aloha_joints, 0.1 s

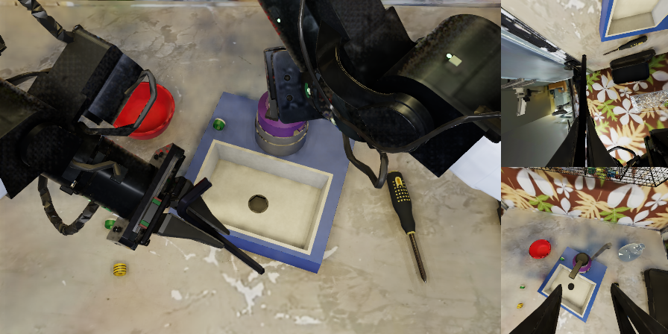R joints 45 91 97 -56 27 25, 342 -67 291, 72 8 -69, 16 -99 4, 64. L joints -32 82 73 -61 55 -102, 179 35 233, -28 -79 -54, 89 -42 15, 10. Camera 4 0 696, 48 0 -88, 0 -100 0
[-0.555, 1.440, 1.266, -1.060, 0.965, -1.777, 0.11, 0.777, 1.587, 1.694, -0.975, 0.467, 0.433, 0.68]

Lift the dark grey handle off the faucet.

[-0.555, 1.440, 1.266, -1.060, 0.965, -1.777, 0.00, 0.722, 1.807, 1.898, -1.167, 0.374, 0.592, 0.70]
